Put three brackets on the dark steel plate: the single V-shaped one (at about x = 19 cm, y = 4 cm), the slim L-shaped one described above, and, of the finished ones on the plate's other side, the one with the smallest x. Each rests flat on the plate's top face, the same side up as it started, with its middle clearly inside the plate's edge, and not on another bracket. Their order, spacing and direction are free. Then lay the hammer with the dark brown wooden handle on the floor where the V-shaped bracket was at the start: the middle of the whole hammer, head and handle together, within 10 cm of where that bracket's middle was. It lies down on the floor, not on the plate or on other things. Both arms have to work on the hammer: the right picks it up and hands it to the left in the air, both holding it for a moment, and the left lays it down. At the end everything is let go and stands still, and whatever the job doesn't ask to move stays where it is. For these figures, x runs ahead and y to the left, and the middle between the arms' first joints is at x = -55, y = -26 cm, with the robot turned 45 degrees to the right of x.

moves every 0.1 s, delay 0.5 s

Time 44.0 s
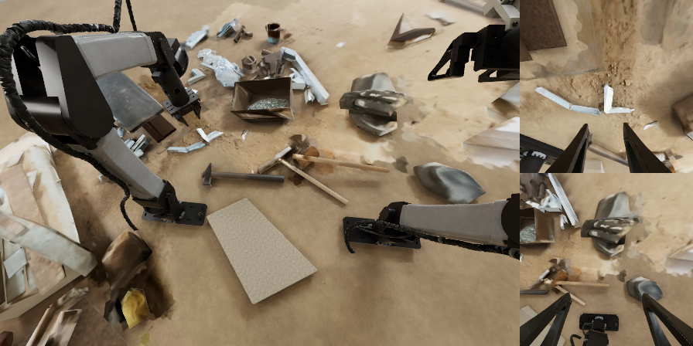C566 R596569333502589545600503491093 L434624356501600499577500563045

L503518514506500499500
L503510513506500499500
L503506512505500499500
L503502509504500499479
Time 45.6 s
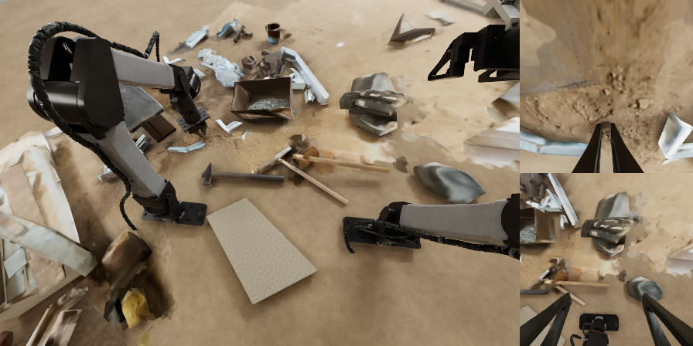C566 R596569333502589545600503491093 L435643356501600500579499562008

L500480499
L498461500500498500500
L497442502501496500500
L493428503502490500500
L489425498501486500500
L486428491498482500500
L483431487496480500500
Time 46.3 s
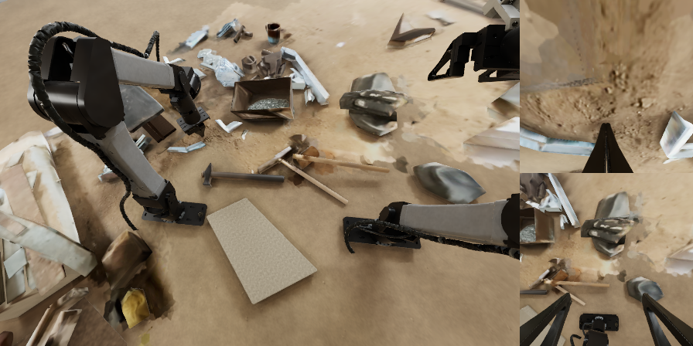C566 R596569333502589545600503491093 L435642355500600498578501562002

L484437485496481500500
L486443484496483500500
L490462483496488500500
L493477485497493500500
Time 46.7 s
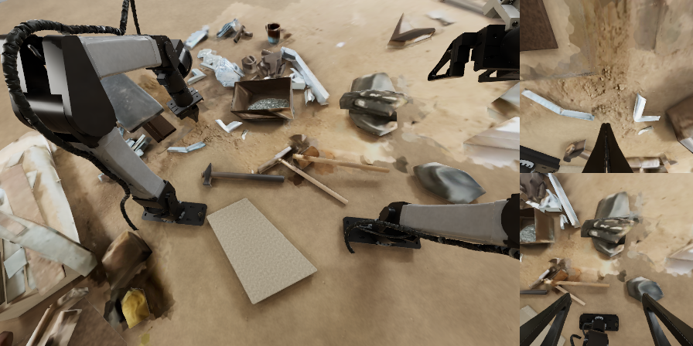C566 R596569333502589545600503491093 L435623359501600503574497568002

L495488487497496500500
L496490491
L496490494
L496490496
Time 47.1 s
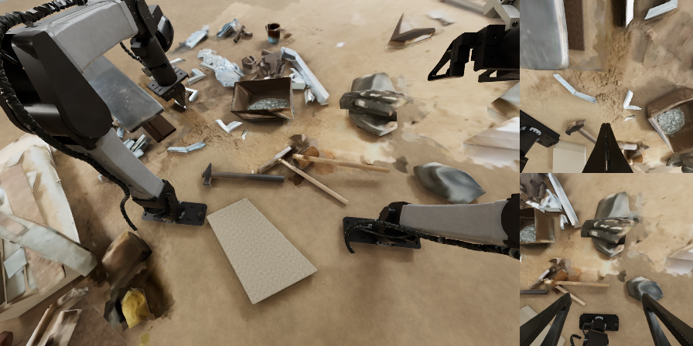C566 R596569333502589545600503491093 L431607360501600503562497578002

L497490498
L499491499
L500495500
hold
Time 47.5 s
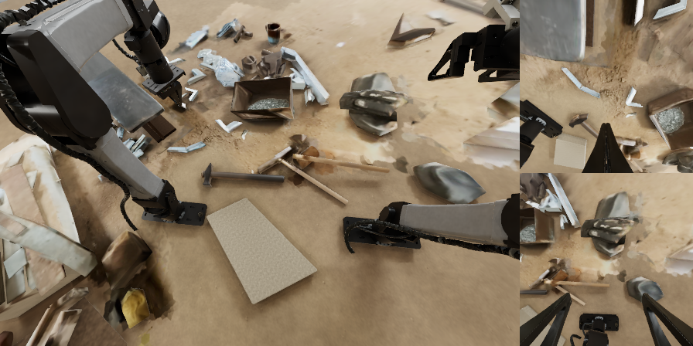C566 R596569333502589545600503491093 L431604357500600499558501581002

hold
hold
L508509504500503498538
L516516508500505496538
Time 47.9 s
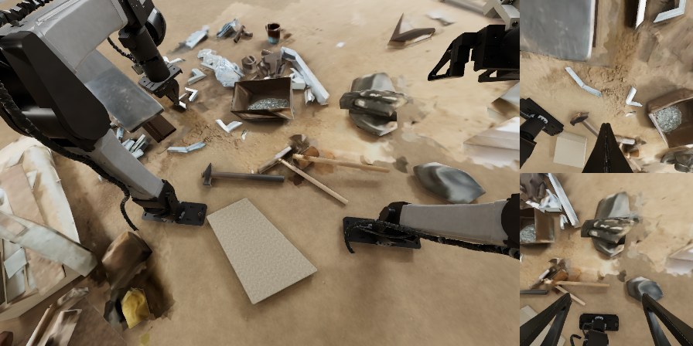C566 R596569333502589545600503491093 L430601356500600500557500582002

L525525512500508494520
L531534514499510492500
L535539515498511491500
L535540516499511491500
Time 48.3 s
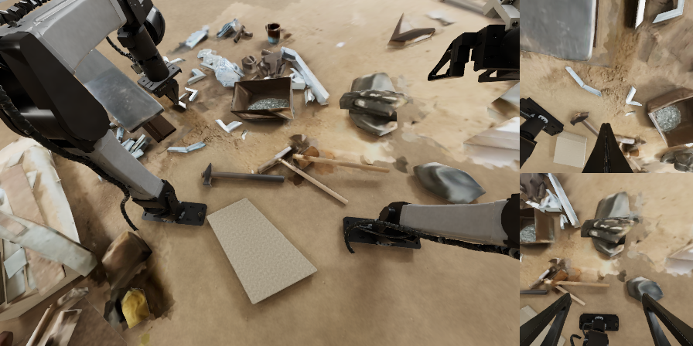C566 R596569333502589545600503491093 L430601356500600500557500582010

L535539517500511491500
L534536516501511491500
L527529513500509492500
L524527511500509493500
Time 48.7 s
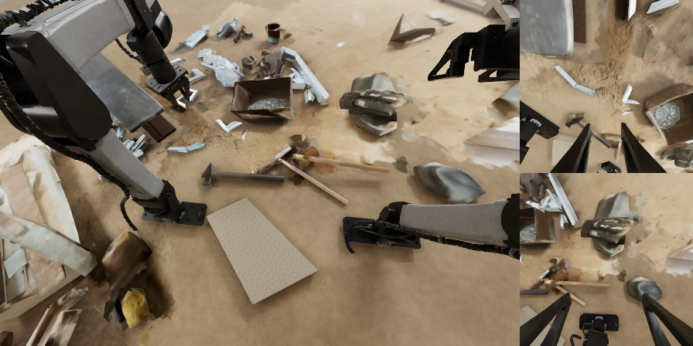C566 R596569333502589545600503491093 L434605358504600501561497580039

L522524509500508494500
L521524507500508494500
L520523504499507495500
L516521503498506496500
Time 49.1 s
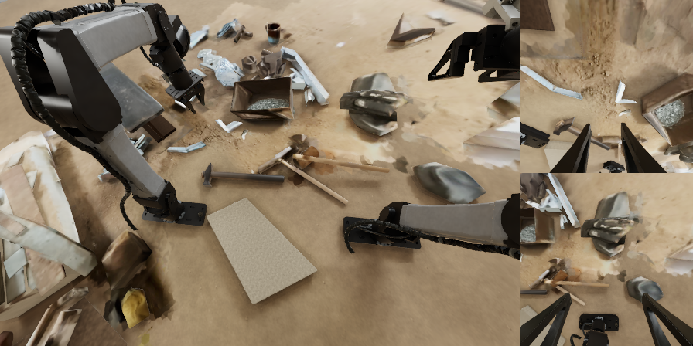C566 R596569333502589545600503491093 L442614362510599500567493574039

L515519502498506496500
L514519501498506496500
L514518502499506496500
L514519501499506496500
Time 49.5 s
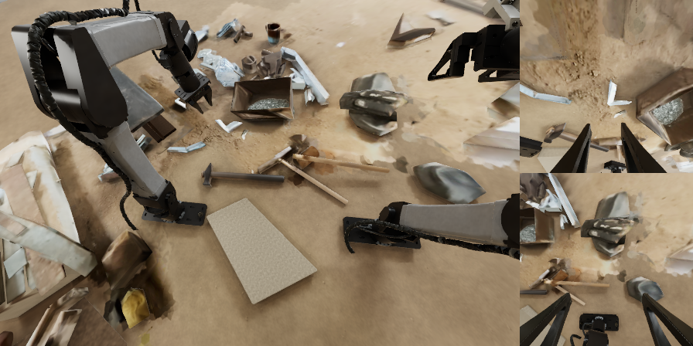C566 R596569333502589545600503491093 L447618365514599501570489571039

L514520500498506497500
L512518499498505497500
L511516499497504498500
L509514498498504498500
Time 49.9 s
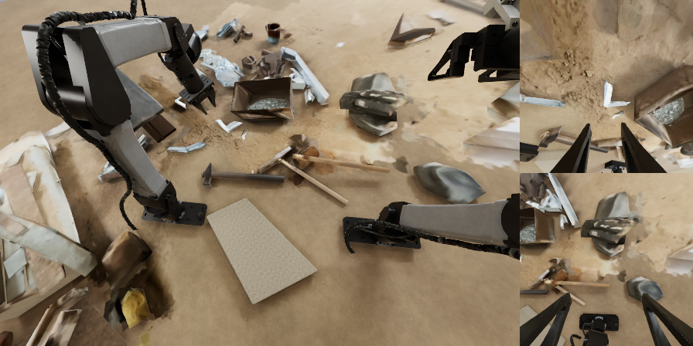C566 R596569333502589545600503491093 L449620367517599501571487569039

L508514498497504498500
L508513498498503498500
L508513497498503498500
L507511497498503498500
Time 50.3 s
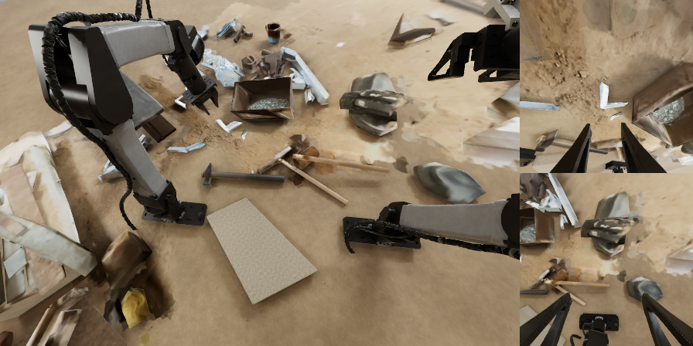C566 R596569333502589545600503491093 L451622367518598501572486568039

L504507498
L502503500
hold
hold
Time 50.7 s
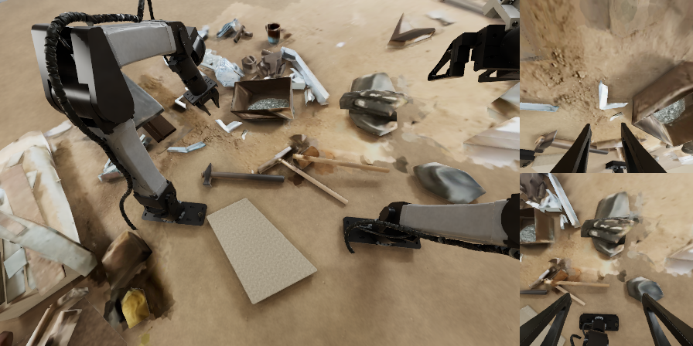C566 R596569333502589545600503491093 L451623367518598501573486567039

hold
hold
L499509500
L500519500500501501500
